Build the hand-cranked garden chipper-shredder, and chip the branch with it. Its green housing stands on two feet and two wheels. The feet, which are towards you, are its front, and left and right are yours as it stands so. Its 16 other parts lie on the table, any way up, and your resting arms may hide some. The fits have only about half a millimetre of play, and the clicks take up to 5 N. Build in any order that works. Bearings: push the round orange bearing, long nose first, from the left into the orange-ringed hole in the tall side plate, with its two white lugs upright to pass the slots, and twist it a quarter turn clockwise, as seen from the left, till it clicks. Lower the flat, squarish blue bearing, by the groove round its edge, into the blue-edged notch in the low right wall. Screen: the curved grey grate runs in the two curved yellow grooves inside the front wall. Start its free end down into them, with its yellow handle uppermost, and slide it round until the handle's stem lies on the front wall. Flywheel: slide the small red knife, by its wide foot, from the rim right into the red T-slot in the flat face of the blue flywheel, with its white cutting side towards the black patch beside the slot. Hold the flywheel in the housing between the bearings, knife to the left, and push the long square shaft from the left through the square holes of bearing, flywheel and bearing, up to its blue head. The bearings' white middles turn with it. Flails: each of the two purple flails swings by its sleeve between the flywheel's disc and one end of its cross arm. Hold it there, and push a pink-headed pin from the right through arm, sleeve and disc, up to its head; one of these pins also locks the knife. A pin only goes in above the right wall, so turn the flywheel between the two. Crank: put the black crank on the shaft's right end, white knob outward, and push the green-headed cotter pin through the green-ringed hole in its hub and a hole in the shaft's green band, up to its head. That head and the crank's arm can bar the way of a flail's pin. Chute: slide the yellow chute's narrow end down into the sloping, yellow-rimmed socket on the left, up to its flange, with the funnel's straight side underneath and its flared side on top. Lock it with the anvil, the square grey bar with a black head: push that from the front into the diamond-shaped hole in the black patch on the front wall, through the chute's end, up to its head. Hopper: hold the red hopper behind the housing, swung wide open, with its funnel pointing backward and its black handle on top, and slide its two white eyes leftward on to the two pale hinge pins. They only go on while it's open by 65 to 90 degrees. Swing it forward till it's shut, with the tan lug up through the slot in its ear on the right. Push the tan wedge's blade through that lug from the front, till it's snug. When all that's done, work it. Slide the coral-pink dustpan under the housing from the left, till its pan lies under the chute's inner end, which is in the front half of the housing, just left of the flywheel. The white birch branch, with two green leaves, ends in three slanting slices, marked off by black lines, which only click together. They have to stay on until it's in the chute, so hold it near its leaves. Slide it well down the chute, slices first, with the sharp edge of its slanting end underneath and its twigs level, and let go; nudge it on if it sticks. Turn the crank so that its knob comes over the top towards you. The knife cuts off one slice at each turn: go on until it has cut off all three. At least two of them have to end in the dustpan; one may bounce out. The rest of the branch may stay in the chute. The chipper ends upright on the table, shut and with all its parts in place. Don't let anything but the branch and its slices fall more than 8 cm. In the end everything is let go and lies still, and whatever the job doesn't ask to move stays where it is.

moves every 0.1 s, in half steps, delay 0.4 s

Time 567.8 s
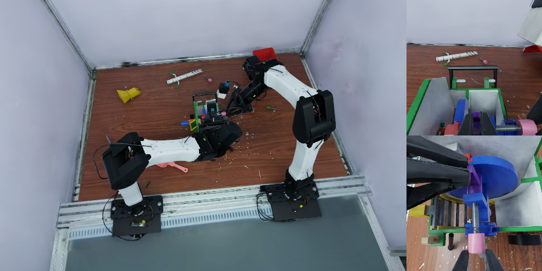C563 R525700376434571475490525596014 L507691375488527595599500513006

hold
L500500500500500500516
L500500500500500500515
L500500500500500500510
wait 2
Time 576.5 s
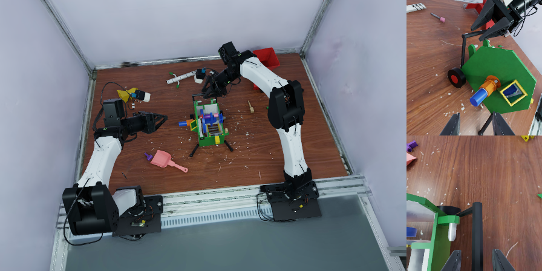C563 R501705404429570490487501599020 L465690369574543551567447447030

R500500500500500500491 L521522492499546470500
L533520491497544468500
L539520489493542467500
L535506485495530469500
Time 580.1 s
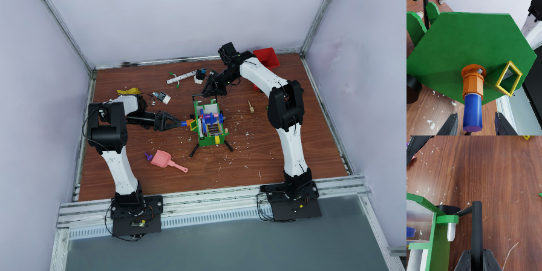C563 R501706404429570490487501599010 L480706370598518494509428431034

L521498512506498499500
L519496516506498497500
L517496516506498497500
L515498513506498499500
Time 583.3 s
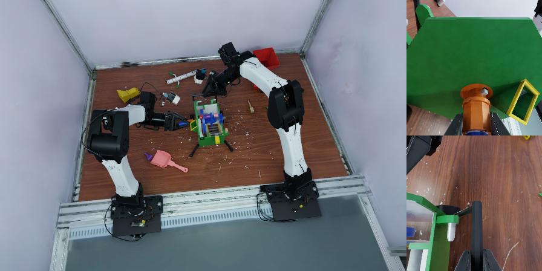C563 R501706404429570490487501599010 L488707372598518496510430430024

L504498500
L506498501
L508498501
L508498503
L512498501
L516498501504502500500
L518496502506502501500
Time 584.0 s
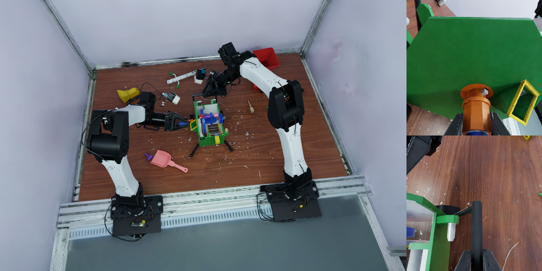C563 R501706404429570490487501599010 L488707372598517496510429431024

L520496502506504501500
L522496502506504501500
L522496502506504501500
L518496502
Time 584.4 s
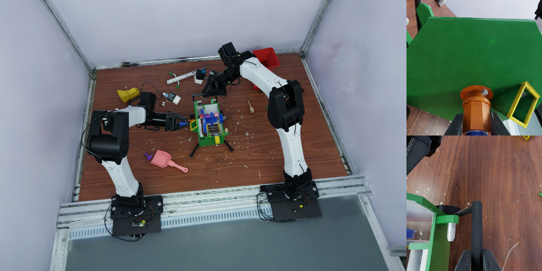C563 R501706404429570490487501599010 L489707372598517496510428431024

L514496501
L512496499
L510496499
L510496499506502501500
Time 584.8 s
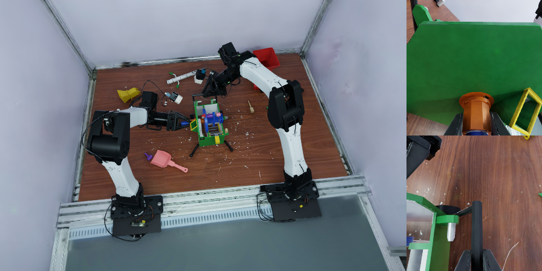C563 R501706404429570490487501599010 L491707372598517496509429430024

L512496499506502501500
L510496501506502501500
L510496501
L510498501504504498500
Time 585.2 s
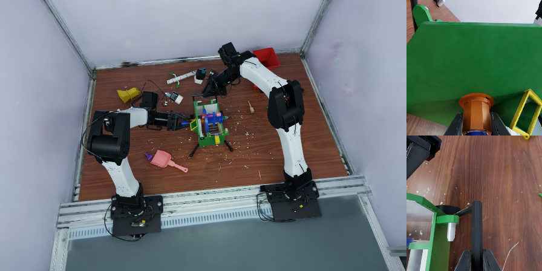C563 R501706404429570490487501599010 L491707372598517496510428431024

L510498501
L510498501
L510498501
L510498501
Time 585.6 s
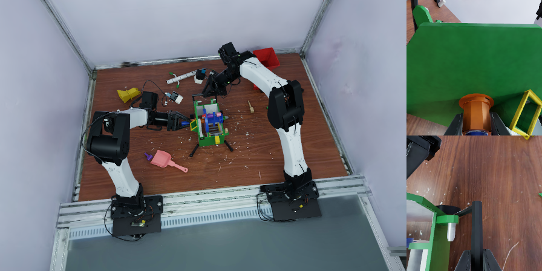C563 R501706404429570490487501599010 L491707372598517497510429430024

L510498499
L510498501
L510498501
L510498499504504498490
L508498501
L508498501
L510498499
L510498501
L510498501508504501490
L510498501512504501490
L508498501520504502490
L508498501528504503490
L508498501534502503490
L508498501538502503490
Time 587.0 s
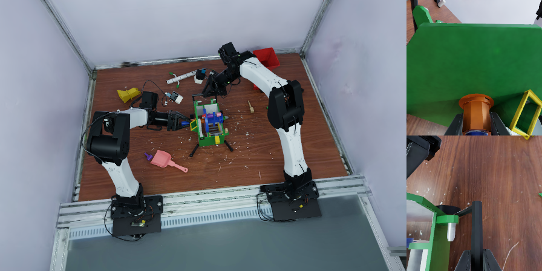C563 R501706404429570490487501599010 L491707372598517496510429430023

L508498501538502503490
L508500501536504503490
L508500503538504503490
L508500505542504504490
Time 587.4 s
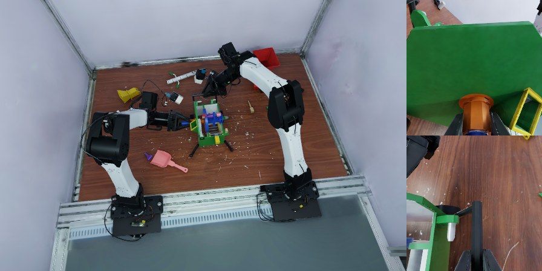C563 R501706404429570490487501599010 L491707372598519499511437423023

L507498507544502504490
L507498509546502506490
L507498511546502506490
L507498511546502506490
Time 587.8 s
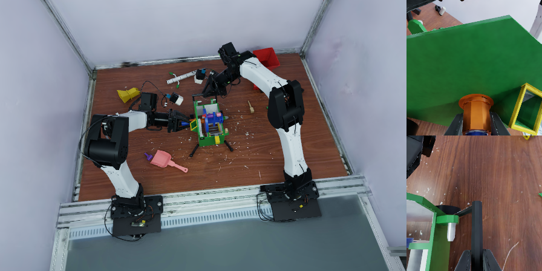C563 R501706404429570490487501599010 L491707372598521501512446417023

L507496511554502505490
L507496513560500507490
L507496513566500508490
L507494513568500508490
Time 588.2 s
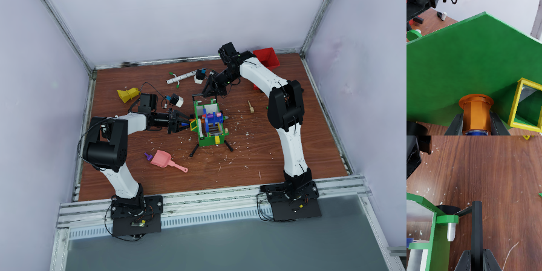C563 R501706404429570490487501599010 L491707372597523504513462408023

L507494513568502508490
L507494515570502508490
L507492515570500508490
L507492513570500508490
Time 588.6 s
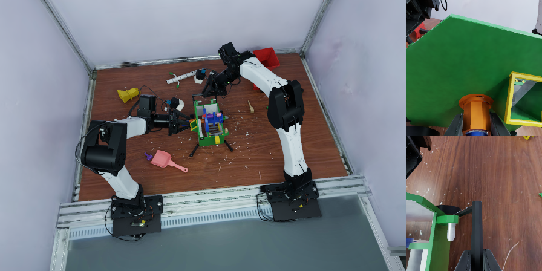C563 R501706404429570490487501599010 L491707372596524511514485402023

L507490515569500510490
L507490515569500510490
L507490513571500510490
L507488513572500509490
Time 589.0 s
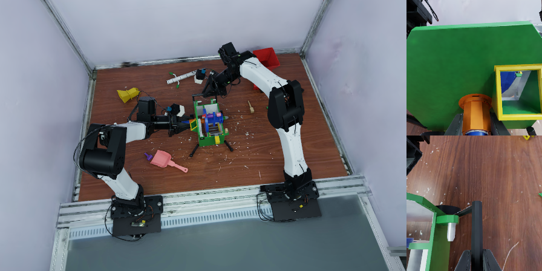C563 R501706404429570490487501599010 L491707372595524517514513402023

L507488513570500508490
L507488511568500508490
L507492509566500508490
L507494509561500510490
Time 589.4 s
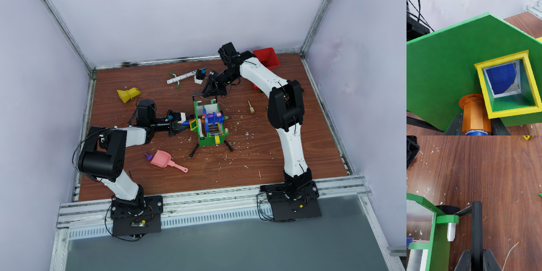C563 R501706404429570490487501599010 L491707372595523523513536408023

L507496507556500507490
L508498505550502507490
L508500505542502506490
L508500505534502505490
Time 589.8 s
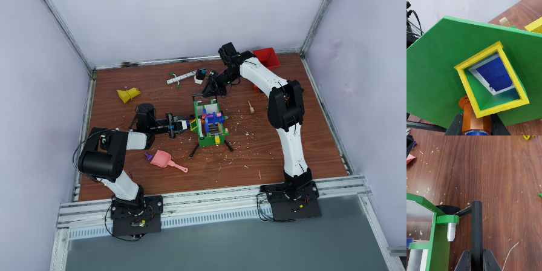C563 R501706404429570490487501599010 L491706373593520530511563423023

L508500505528502505490
L508500505526502504490
L508500505526504504490
L508500503524504504490
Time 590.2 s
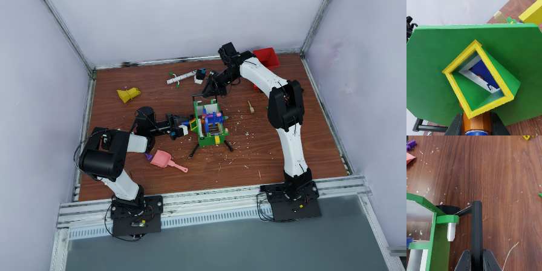C563 R501706404429570490487501599010 L491706373593517533510573432023

L508500505524504504490
L508500505524504504490
L508500503524504504490
L508500505524504504490
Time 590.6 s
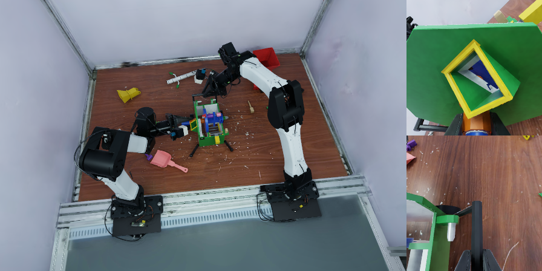C563 R501706404429570490487501599010 L491706373593517533511573433023

L508500503524504504490
L508500505524504504490
L508500505524504504490
L508500505524504504490
L508500505524504504490
L508500505524504504490
L508500505524504504490
L508500505524504504490
L508500505524504504490
L504500504518502504490
L502500504514502503490
L500500504510500501490
L500500502506500501490
R500500500500500500521
R500500500500500500521 L500500502506500501490
R500500500500500500517
L500500502506500501490
L500500502506500501490
hold
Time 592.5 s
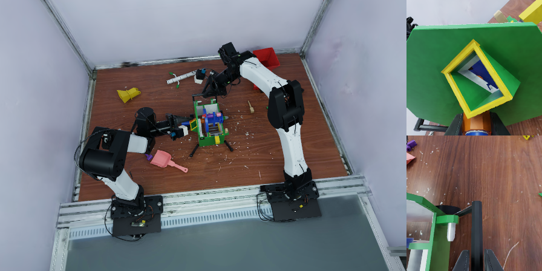C563 R501706405429570490488501599029 L491706373593517533511574433023

hold
hold
R520482504
R539466508
